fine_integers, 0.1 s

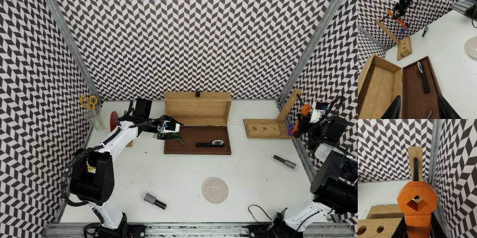R 447 -503 202, 96 -4 -26, -5 -100 -1, 26. L 355 63 217, 5 -92 -38, -86 15 -49, 49. Camera -119 57 879, 63 1 -77, 0 -100 -2
44660,-50266,20181,24780,-667,18908,2553,35535,6328,21698,11478,-19451,13448,4950

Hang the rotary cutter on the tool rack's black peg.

45148,-50203,20055,24716,-605,18947,0,35515,6334,21678,11489,-19443,13429,5026
